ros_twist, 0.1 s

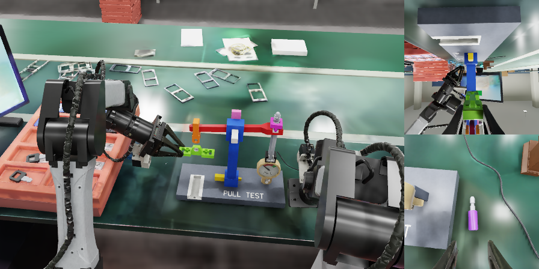R 334 -230 49, 59 7 -80, 10 -99 -1, 37. L 387 80 125, 0 -86 -51, 100 0 1, 24. Camera -262 -45 730, 76 8 -64, 10 -99 0

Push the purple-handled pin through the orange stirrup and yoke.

right_twist: {linear: {x: 0.066, y: 0.006, z: -0.009}, angular: {x: -0.05, y: -0.21, z: 0.06}}
right_gripper: {position: 0.038}
left_twist: {linear: {x: 0.000, y: 0.000, z: 0.000}, angular: {x: 0.00, y: 0.00, z: 0.00}}
left_gripper: {position: 0.000}
